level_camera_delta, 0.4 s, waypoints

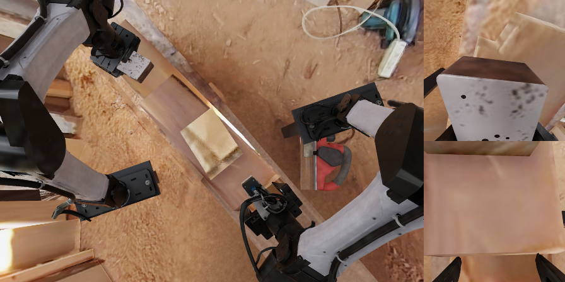R 93 677 -106, -26 89 37, 77 -4 63, 83. L -251 675 242, -1 100 0, 51 1 86, 62. Camera 717, -4 100 5, 100 4 0

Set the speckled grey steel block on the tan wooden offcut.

R500494494497500501499 L505470502510500498459
